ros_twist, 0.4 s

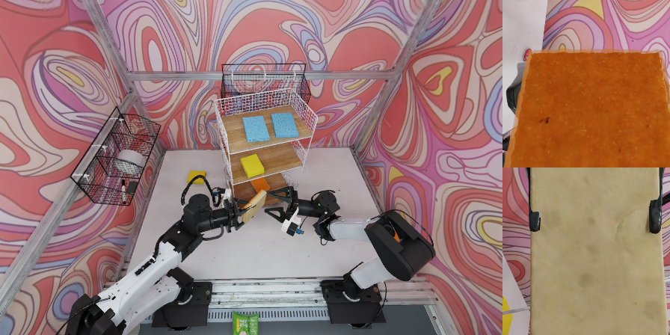R 240 -12 238, 11 99 11, 18 -13 97, 90. L 201 56 257, 34 -92 -19, 16 -14 98, 56. Camera -132 57 884, 64 -1 -77, -1 -100 0

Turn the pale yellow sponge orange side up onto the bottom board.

right_twist: {linear: {x: 0.007, y: -0.100, z: 0.029}, angular: {x: 0.10, y: 0.21, z: -0.26}}
right_gripper: {position: 0.091}
left_twist: {linear: {x: -0.001, y: 0.001, z: 0.003}, angular: {x: 0.00, y: -0.01, z: 0.00}}
left_gripper: {position: 0.016}
